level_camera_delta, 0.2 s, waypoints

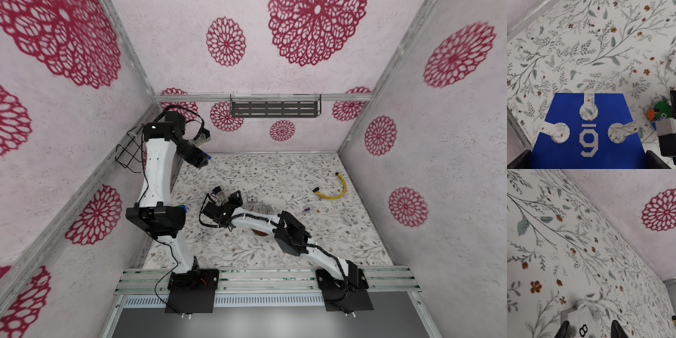R -87 702 416, 22 31 92, 67 -74 9, 30. L -241 494 471, 15 90 42, 81 13 -57, 80. Camera 799, 0 77 64, 100 0 0

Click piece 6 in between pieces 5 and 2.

R500500500500500500501 L530504520503498501459
